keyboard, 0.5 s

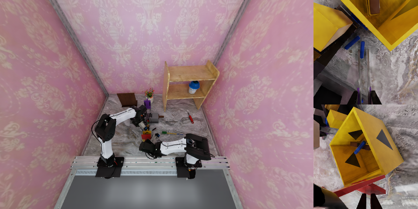R -85 834 248, -40 75 53, 66 64 -39, 7. L -161 845 412, -1 100 0, -70 -1 -71, 17. Camera 898, 0 79 62, 100 0 0

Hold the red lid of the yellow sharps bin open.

R> x1 L> x5
